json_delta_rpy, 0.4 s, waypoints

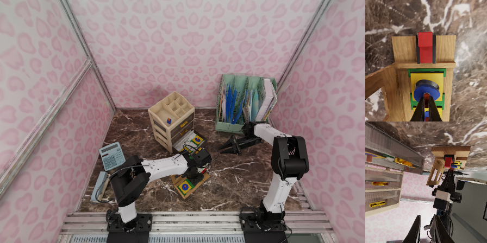R 302 -144 145, -16 92 -36, -96 -23 -16, 21. L 195 3 56, 11 -14 -98, -79 -62 0, 8. Camera -117 55 887, 64 1 -77, 0 -100 -1

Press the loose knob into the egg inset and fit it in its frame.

{"right": {"position": {"x": 0.0, "y": 0.0, "z": -0.2}, "rotation": {"roll": 0.0, "pitch": 0.1, "yaw": 0.0}, "grip": 0.23}, "left": {"position": {"x": 0.7, "y": -1.6, "z": -4.8}, "rotation": {"roll": -0.1, "pitch": 0.0, "yaw": -0.4}, "grip": 0.00}}
